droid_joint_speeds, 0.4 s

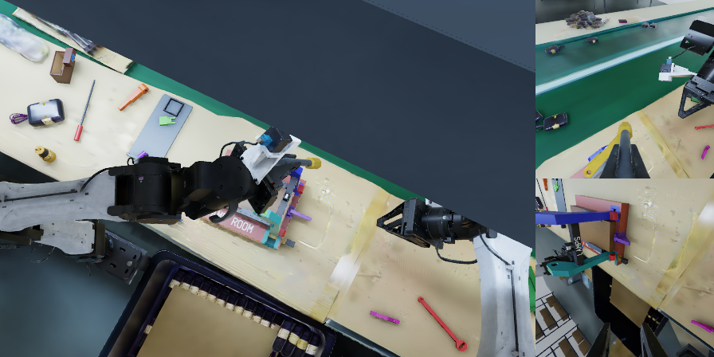R joints 20 108 105 -86 -40 7, 296 -162 216, -20 62 -76, 14 -75 -65, 28. L joints -60 85 93 -36 -22 -17, 280 41 361, 74 -50 -45, -53 -85 7, 12. Camera 64 -26 1053, 24 12 -96, 45 -89 0

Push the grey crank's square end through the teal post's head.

[0.00, 0.00, 0.00, 0.00, 0.00, 0.00, 0.69, 0.40, -0.08, 0.19, -0.43, 0.61, -0.90, 1.00]
